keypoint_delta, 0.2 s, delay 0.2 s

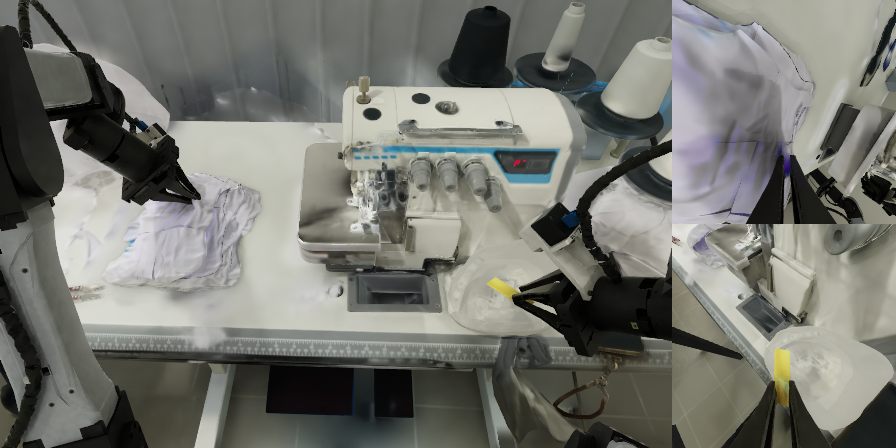R 224 454 284, -52 68 52, 72 2 70, 15. L -238 490 497, 53 84 13, 80 -55 25, 8. Camera 560, -1 75 66, 100 1 0

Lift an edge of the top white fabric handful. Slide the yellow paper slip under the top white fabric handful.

R440496499516493524497493501 L496488505495499511508491517
